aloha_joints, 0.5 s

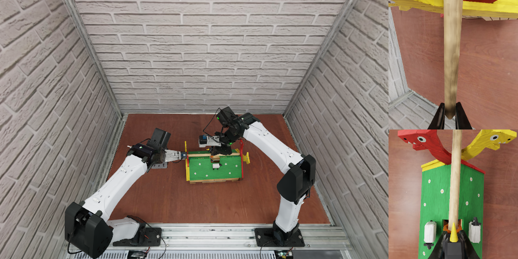R joints 33 108 107 -72 -22 -60, 314 -25 207, -1 46 -89, 99 10 4, 17. L joints -25 73 65 -52 -11 67, 298 206 194, 51 -3 -86, -86 -3 -51, 11. Camera -118 65 903, 63 0 -78, 0 -100 0
[-0.429, 1.280, 1.127, -0.905, -0.191, 1.171, 0.12, 0.580, 1.893, 1.862, -1.257, -0.389, -1.046, 0.19]

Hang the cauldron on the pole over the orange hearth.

[-0.425, 1.276, 1.109, -0.893, -0.174, 1.163, 0.00, 0.554, 1.888, 1.872, -1.300, -0.350, -1.045, 0.01]
